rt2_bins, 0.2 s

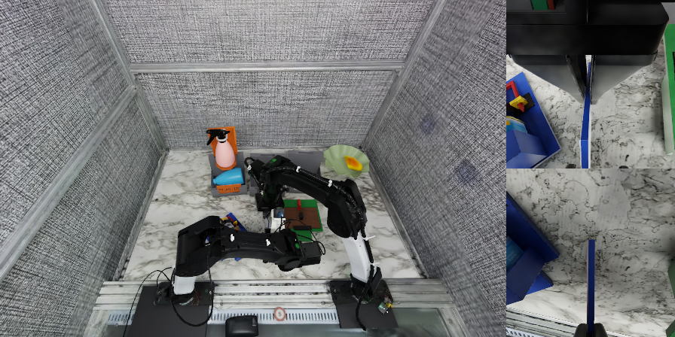R 247 17 115, -23 15 -96, 10 -98 -18, 4. L 182 3 121, 77 18 -61, 8 -98 -19, 25. Camera -156 56 856, 66 1 -75, -1 -100 -2

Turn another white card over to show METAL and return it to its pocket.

0 128 128 128 128 128 128 255 128 128 127 128 128 128 188
